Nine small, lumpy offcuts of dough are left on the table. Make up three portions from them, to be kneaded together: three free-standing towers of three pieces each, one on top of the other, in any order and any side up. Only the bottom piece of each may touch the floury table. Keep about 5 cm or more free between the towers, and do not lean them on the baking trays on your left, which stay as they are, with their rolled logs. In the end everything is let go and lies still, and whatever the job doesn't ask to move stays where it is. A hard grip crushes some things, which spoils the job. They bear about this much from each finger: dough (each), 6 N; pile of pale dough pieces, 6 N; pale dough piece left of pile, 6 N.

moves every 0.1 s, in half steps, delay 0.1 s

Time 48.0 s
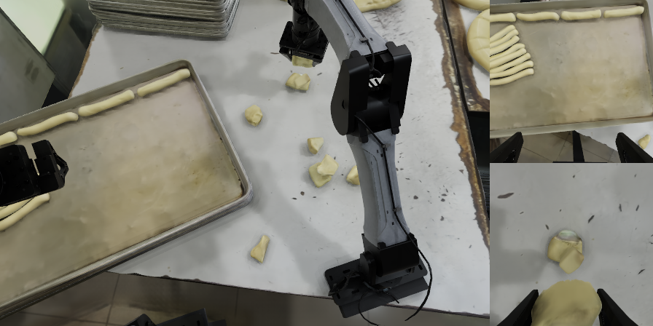C564 R528652394506598520593501463056 L416602298486589544595500530095

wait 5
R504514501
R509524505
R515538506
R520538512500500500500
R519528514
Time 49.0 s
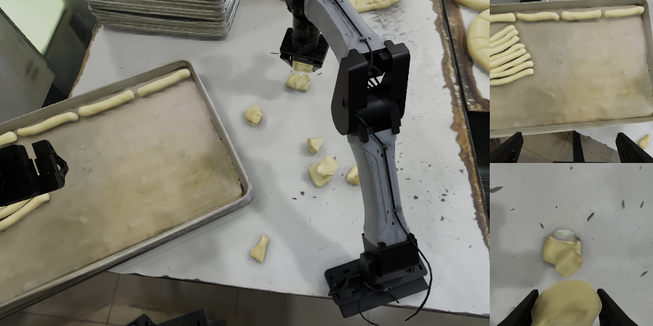C564 R530658393508598516593499462056 L416602298486589544595500530095

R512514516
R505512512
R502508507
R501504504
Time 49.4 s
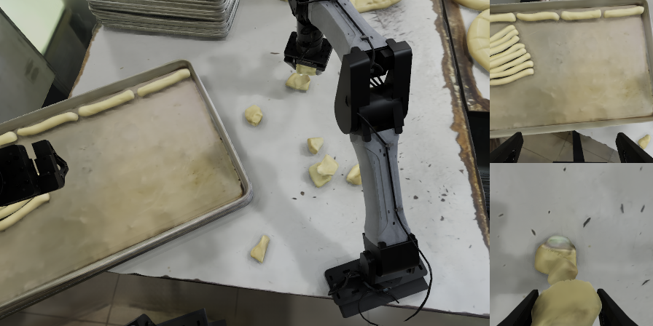C564 R532661395507598518593500462056 L416602298486589544595500530095

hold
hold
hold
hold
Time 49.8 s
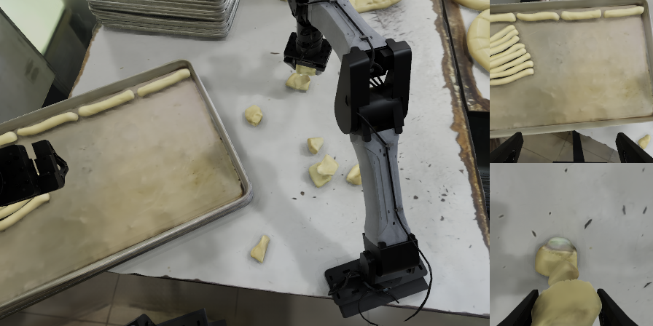C564 R532661395507598518593500463056 L416602298486589544595500530095

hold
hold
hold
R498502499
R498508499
